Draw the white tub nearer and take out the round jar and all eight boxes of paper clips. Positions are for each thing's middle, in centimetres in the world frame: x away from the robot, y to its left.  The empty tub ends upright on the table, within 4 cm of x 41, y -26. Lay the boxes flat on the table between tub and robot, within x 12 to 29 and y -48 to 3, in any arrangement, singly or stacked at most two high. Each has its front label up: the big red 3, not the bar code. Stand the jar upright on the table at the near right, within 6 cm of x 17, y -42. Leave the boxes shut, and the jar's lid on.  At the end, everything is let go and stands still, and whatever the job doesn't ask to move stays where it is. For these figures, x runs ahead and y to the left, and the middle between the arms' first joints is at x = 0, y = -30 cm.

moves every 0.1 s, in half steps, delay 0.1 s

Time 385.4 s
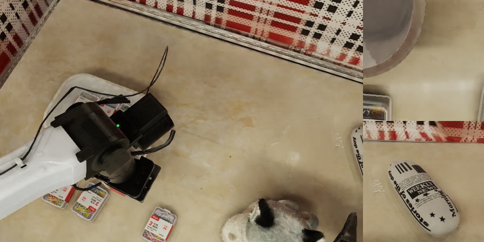C565 R587668276539521589592496460091 L474669296500600509589504454068

L530496440507490491490
L530502425505490491490
L525498440505492491490
L524498443505492491490
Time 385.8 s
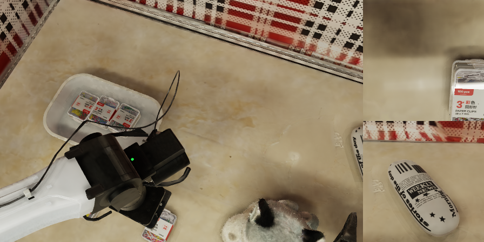C565 R587668276539521589592496460091 L479670285501600509589504454068

L527500439505490491490
L531504427505492491490
L524500438505492491490
L524500443504490490490
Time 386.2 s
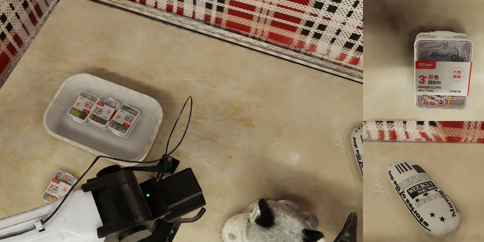C565 R587668276539521589592496460091 L483672275501600510589503454068

L528502441504490490490
L534506430504490488490
L529504443504492490490
L525522451503492490490
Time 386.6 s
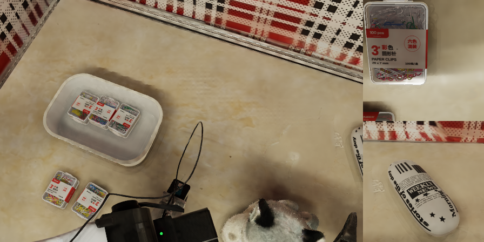C565 R587668276539521589592496460091 L488673264505599510589501454068

L524538453503490492490
L527556446503492492490
L525546455501494493490
L517558472502492495490
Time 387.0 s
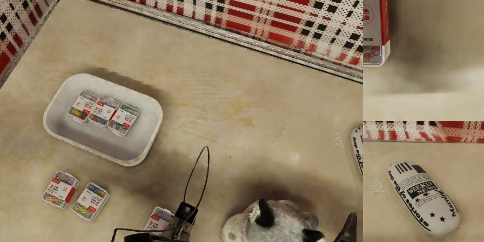C565 R587668276539521589592496460091 L491679256506599510589499455068

L512568487502492495490
L505564491503492497490
L500558494502494499490
L498546496504496498490
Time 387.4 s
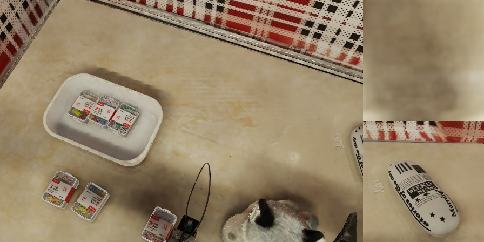C565 R587668276539521589592496460091 L491689255505599510590500457068

L497532497
L492524497503498501490
L488512496503498503518
L486506497502498504518
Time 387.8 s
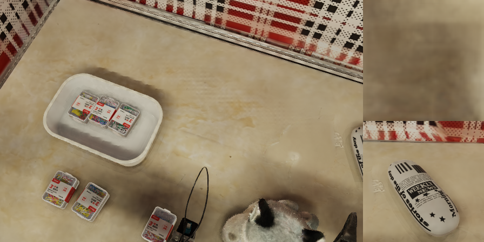C565 R587668276539521589592496460091 L491692255505599510591500458069

L479480496501498508514
L472452494502498510500
L474408500501502508500
L481372508502504504500
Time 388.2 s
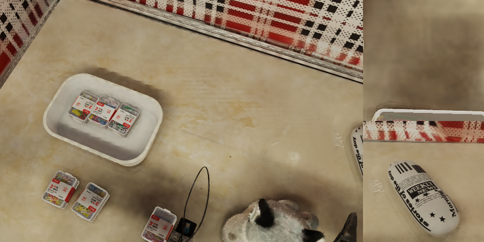C565 R587668276539521589592496460091 L490690255501599510591503458085

L481368534503520497500
L475384556503534497500
L460430577503546501500
L460460581503554503500
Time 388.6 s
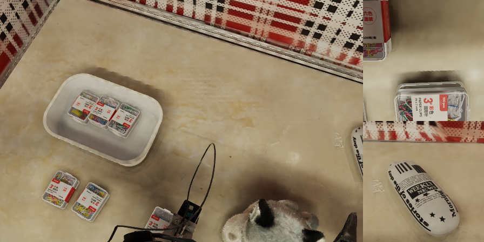C565 R587668276539521589592496460091 L490670263506599511586500450085

L472480548502546504500
L477484544501550502500
L477486548500556500500
L483486537500544496500
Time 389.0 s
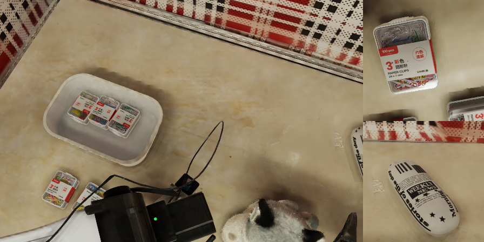C565 R587668276539521589592496460091 L485669274504599510573504432085

L479484550500546496500
L481484553502552495500
L489486537502544495500
L486486551502546495500
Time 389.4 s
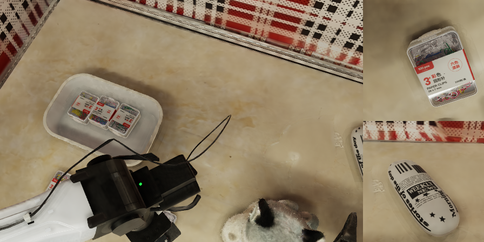C565 R587668276539521589592496460091 L480669284504600509560505420085

L488484557501552493500
L497484545501542493500
L491490553502544495500
L490498556499552498500
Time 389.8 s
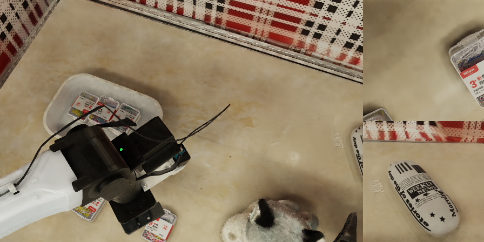C565 R587668276539521589592496460091 L477667293506599509545505411085

L484500567499560498500
L478500578499562498500
L478498574499564498500
L483498570497566499500
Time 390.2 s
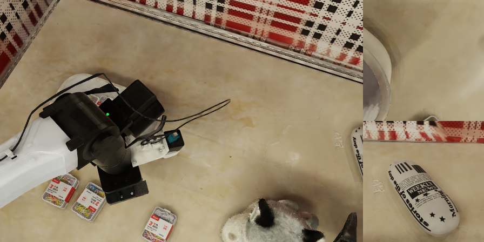C565 R587668276539521589592496460091 L472667307507599508522506403085

L484498567497568499500
L482500566496568500500
L479500565496568500500
L478500563496566500500
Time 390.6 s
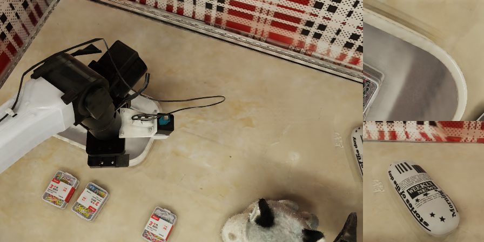C565 R587668276539521589592496460091 L468667321507600506494506400085

L488500535495552498500
L492500527495546498500
L495500524492542497500
L497500529494540496500
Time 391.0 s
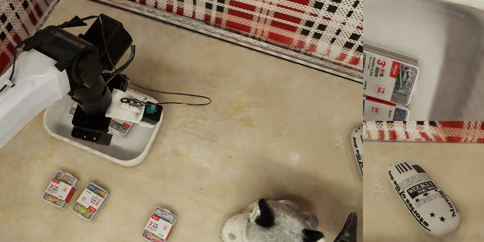C565 R587668276539521589592496460091 L464667330506600504472506404085

L498504520494532496500
L496504512494526496500
L503502507494522496500
L507500508495520493500
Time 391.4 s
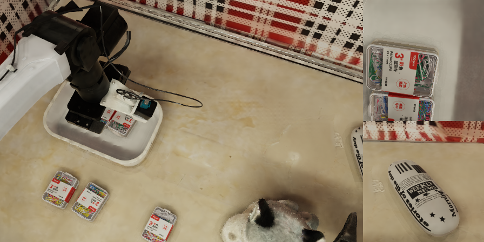C565 R587668276539521589592496460091 L462667335506600503461506408085

L507502508495516493500
L507504506495514493500
L507504506495512493500
L507504506496512495500
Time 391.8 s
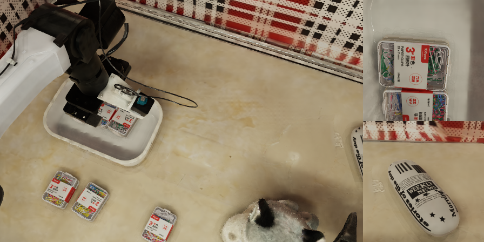C565 R587668276539521589592496460091 L462667338507600504455506411085

L507502501496510495500
L509502496493508494500
L508504493493506494500
L509504490493504494500
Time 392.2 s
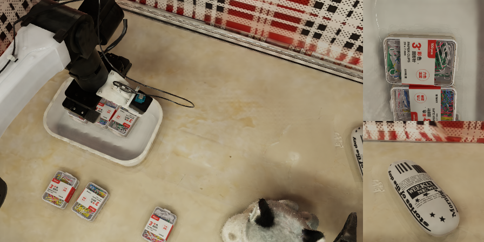C565 R587668276539521589592496460091 L462666340507600504451507413085

L509506490493502494500
L511506489493502494500
L509506490494502496500
L506504493
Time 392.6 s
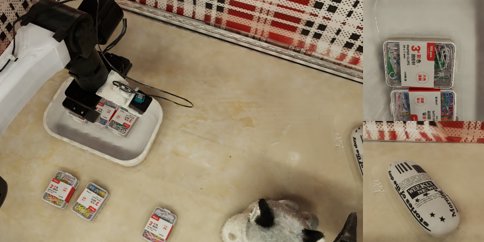C565 R587668276539521589592496460091 L462666339508600502451506413085

L502504495
hold
hold
hold
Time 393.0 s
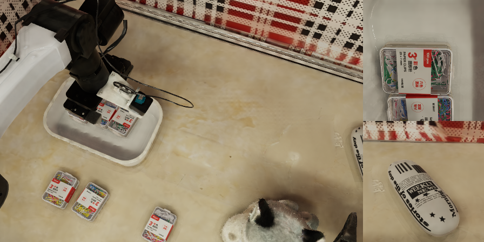C565 R587668276539521589592496460091 L463667339509600501450505413085

hold
L513520512504498494500
L526538522508498488500
L531566524508498484500
L532574526510496483500
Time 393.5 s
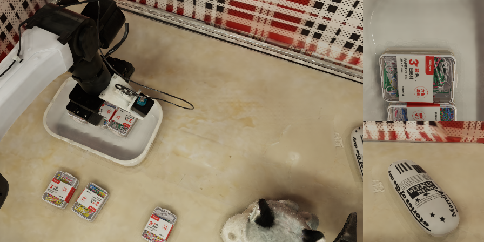C565 R587668276539521589592496460091 L464673339512599500450506413085

L528558525511496485500
L523546525512496487500
L517540521511496491500
L510540513508496493500
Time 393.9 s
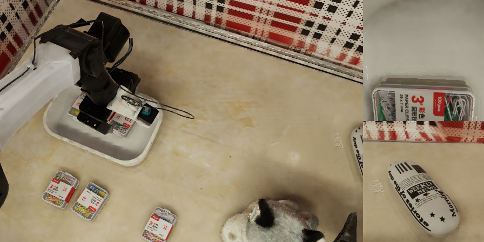C565 R587668276539521589592496460091 L466683340516599501451509414085

L507532512507496495500
L507524512507496495500
L506520510507496495500
L504522509505496496500
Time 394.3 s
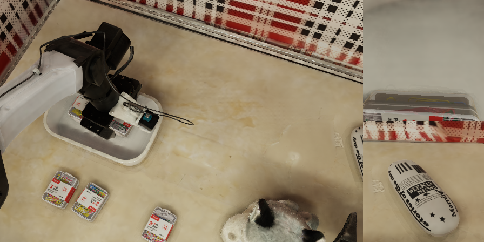C565 R587668276539521589592496460091 L466688339517599502451510414085

L503518507505496496500
L502516506506496498500
L502516504504496498500
L501512502
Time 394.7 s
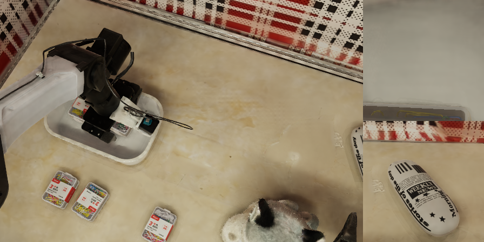C565 R587668276539521589592496460091 L466691338517599502451510414085

L500506504
L502504504
L500498506
L500498506
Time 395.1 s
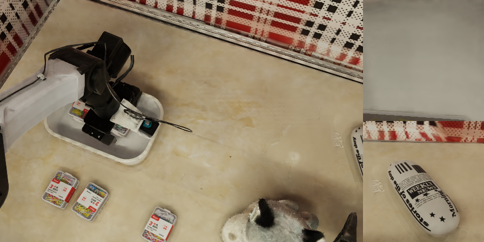C565 R587668276539521589592496460091 L466692338517599502451510414085

L500498506
L502496506
L500496506
L502494506
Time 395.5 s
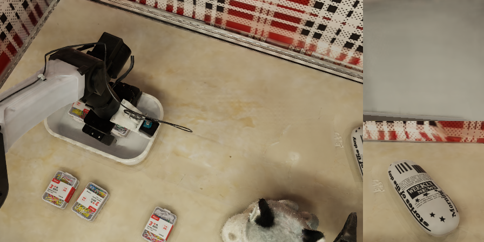C565 R587668276539521589592496460091 L466692338517599502451510413085

L502494506
L500494506
L502494506
L502494504
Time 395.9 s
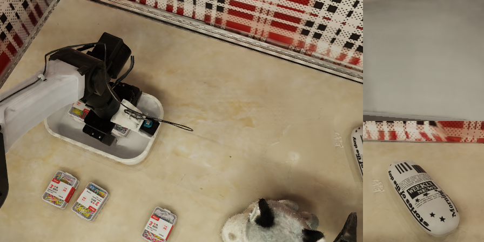C565 R587668276539521589592496460091 L466692338517598502452510413085

L500494504
L499494503
L499494503
L499494503
L499496503
L498496501
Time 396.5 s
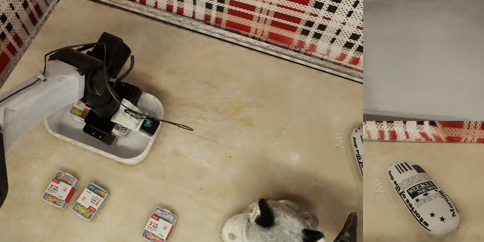C565 R587668276539521589592496460091 L466692339518598503452511413085

L498496501
L498496501
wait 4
L494504490494500502500
L488512481489502505500
L486518476485502506500
L485522474483504507500
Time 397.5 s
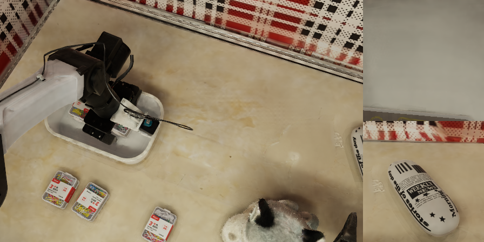C565 R587668276539521589592496460091 L466692338517599503452511413085

L489522479487504505500
L493522483489504505500
L497522486491502504465
L497524486491502504465
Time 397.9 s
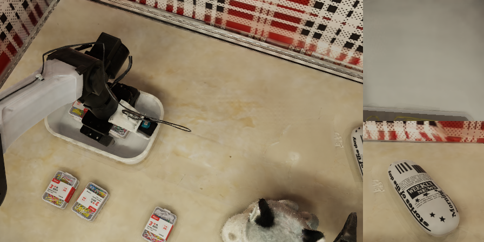C565 R587668276539521589592496460091 L465692337516599501452509413077

L493522483489502505481
L492522480487502505482
L489496474483502507482
L487470469481502508490
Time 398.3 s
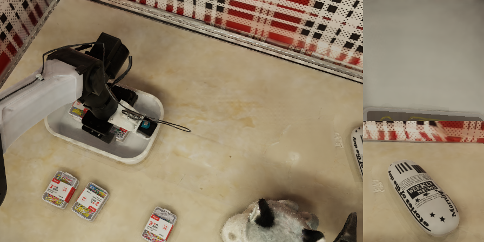C565 R587668276539521589592496460091 L465692337516599500452508413069

L487428469481502508490
L489394474485502506490
L498370479492502501490
L502360478497502499490
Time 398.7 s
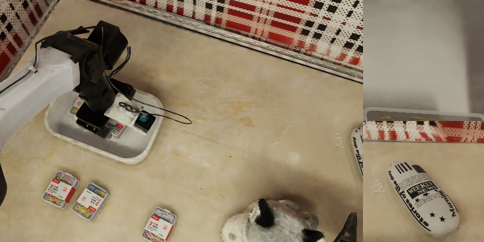C565 R587668276539521589592496460091 L464679337514599497452504413069

L510402444
L515448414496502500490
L516486403492500501490
L521508403490500502490
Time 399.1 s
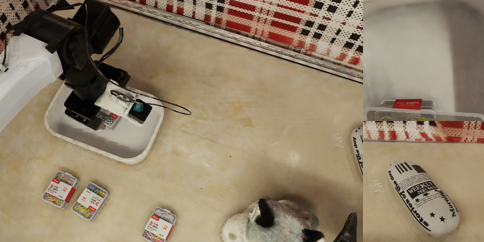C565 R587668276539521589592496460091 L465665327515599498450506414069

L523512419496496500490
L523516419496496500490
L519510445
L521506446
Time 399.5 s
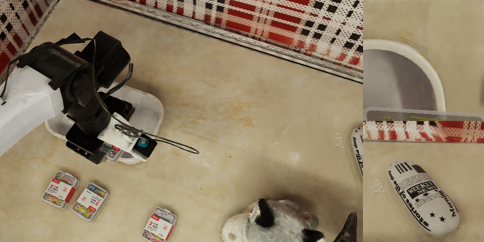C565 R587668276539521589592496460091 L467667315513599495449503414069

L521510440499494498490
L519514419496494502490
L521508440
L523514445
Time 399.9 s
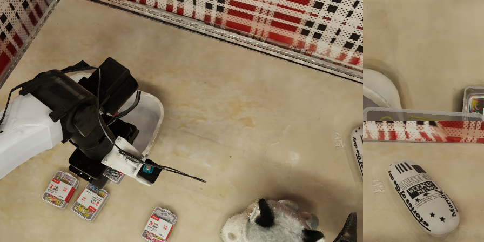C565 R587668276539521589592496460091 L469668304513599495449502414069

L524526443499494498490
L521534431
L524550438
L524566458500494496490
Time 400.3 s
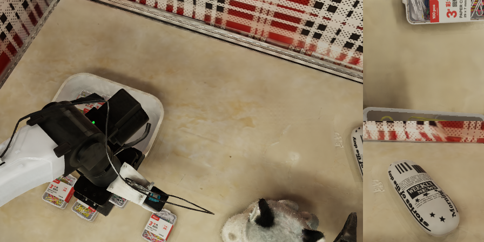C565 R587668276539521589592496460091 L471672292513599494449502414069

L521580472500494496490
L515586485500494496490
L515586494501496497490
L516566502
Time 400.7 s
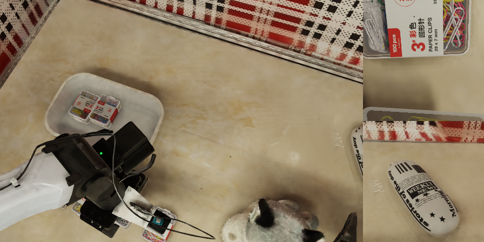C565 R587668276539521589592496460091 L471684287513599494450502413069

L511562500498498501490
L507558495495498504490
L500550489493498505490
L497538486492498507490
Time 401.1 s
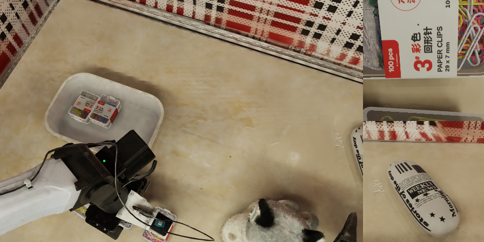C565 R587668276539521589592496460091 L472690288514599495451502413069

L494526485492500507517
L494520485492500507517
L487496479489500511514
L481470475488500513500
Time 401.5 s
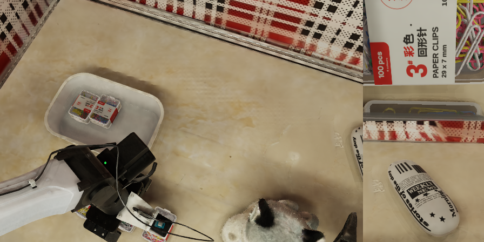C565 R587668276539521589592496460091 L471691287513599494451501413084

L481428480488500513500
L488392487491500510500
L482382518496500506500
L468392539498498505500
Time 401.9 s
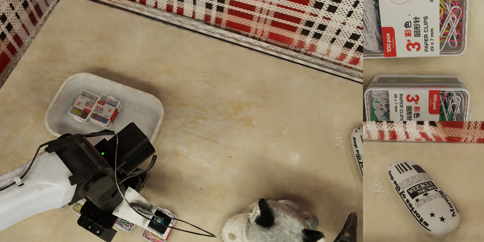C565 R587668276539521589592496460091 L472676288513599494451501413085

L453436554497500508500
L447470561496502510500
L452494563496504510500
L469508541493508509500
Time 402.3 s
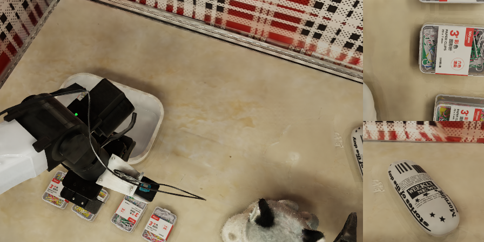C565 R587668276539521589592496460091 L465665300514599498455504411085

L471516544495508509500
L469516551495508509500
L464514566497506508500
L460514577497504508500
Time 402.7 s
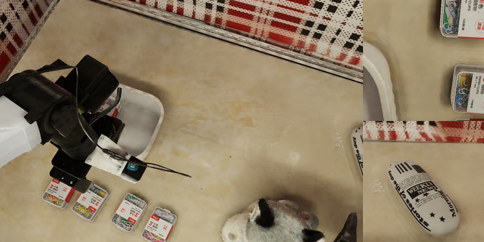C565 R587668276539521589592496460091 L461665308512599498455504411085

L459516573497506508500
L460516570497506508500
L460518570494506507500
L460518570494506507500
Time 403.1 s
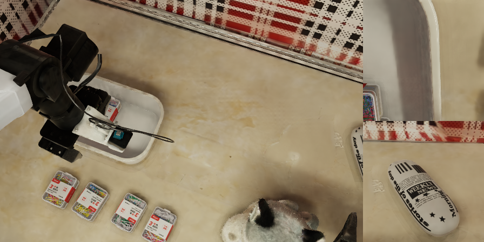C565 R587668276539521589592496460091 L453664323511599502456507410085

L459520569494506507500
L462522561492506507500
L465522553492506507500
L472524544491506506500
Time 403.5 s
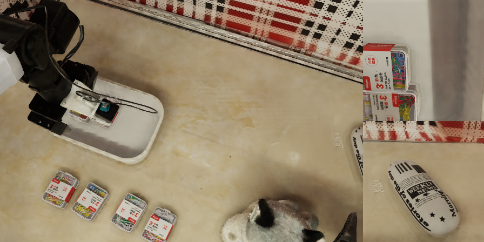C565 R587668276540521589592496460091 L447664335510599504457508410085

L477524533491506506500
L483524522489506505500
L488524518491504504500
L491526515491504504500
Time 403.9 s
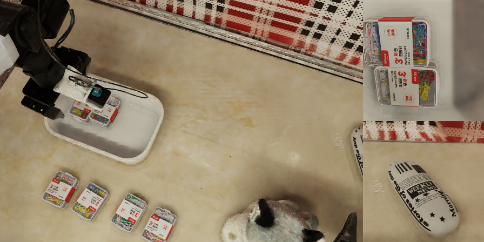C565 R587668276540521589592496460091 L444664342510599506456510411085

L492528512491504504500
L493528514491502504500
L493528514491502504500
L493528514491502504500
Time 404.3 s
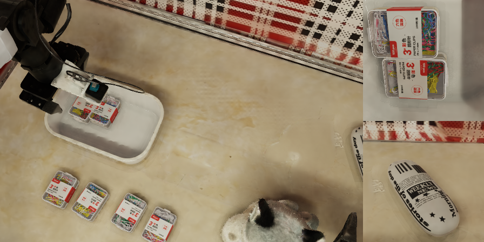C565 R587668276540521589592496460091 L442663345510599507456510411085

L492528512491502504500
L494530507489502505500
L496530502489502505500
L498530496488502503500
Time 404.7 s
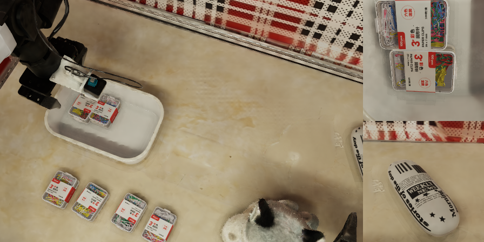C565 R587668276540521589592496460091 L442663347509599507456511411085

L500530496488502503500
L500530496488502503500
L498530496490502502500
L498526496490502502500
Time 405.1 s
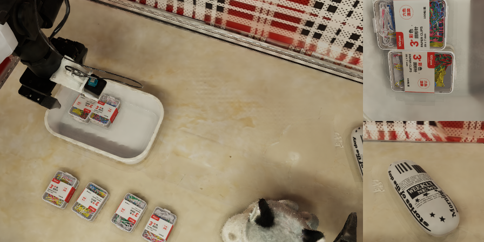C565 R587668276540521589592496460091 L442665347508600505455508411085

L500516496494502500500
L501506497
hold
hold
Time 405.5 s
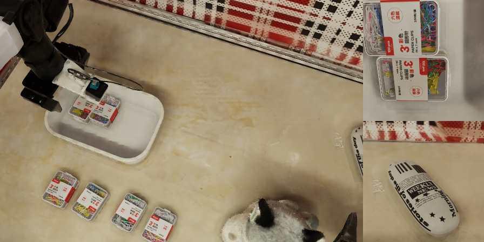C565 R587668276540521589592496460091 L441667346508600502455506411085

hold
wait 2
L512520519509496494500
L521540537514494488500
L527568539515492485500
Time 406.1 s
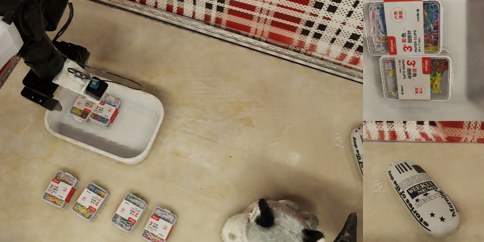C565 R587668276540521589592496460091 L442668347508600503454507411085

L526580537515490485500
L522562532514490488500
L517560526513492490500
L512564519511494491500
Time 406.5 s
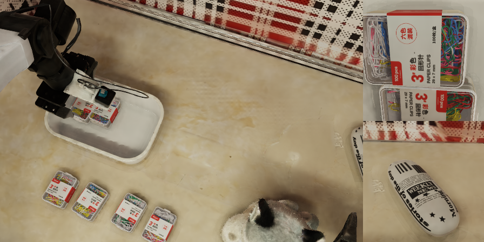C565 R587668276540521589592496460091 L444680349513599507457512411085

L507566506508494493500
L506556504507494495500
L504542505507494495500
L503534501505496496500
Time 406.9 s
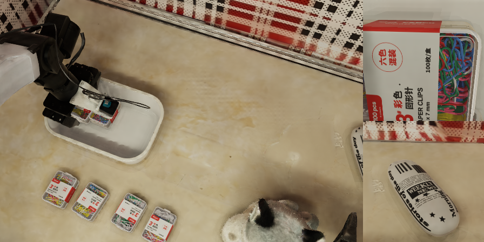C565 R587668276540521589592496460091 L444690348514599508458513410085

L495528483496496502500
L488520470489498505500
L486520471485498511500
L485524469482498514500
